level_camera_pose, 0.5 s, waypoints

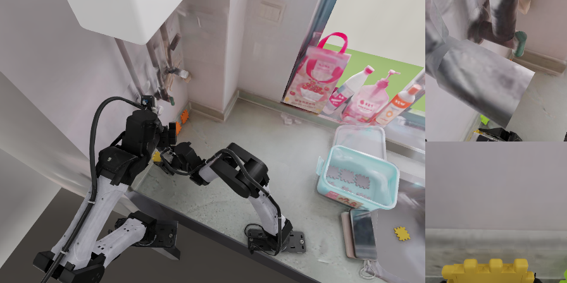R -218 895 447, -82 40 41, 44 -1 90, 54. L -174 625 424, 3 55 84, 100 0 -4, 92. Camera 928, 0 86 50, 100 0 0
R445724362418540541544499590054 L456656356503555584600500496092

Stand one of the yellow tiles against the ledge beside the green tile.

R445724362418540541544499590046
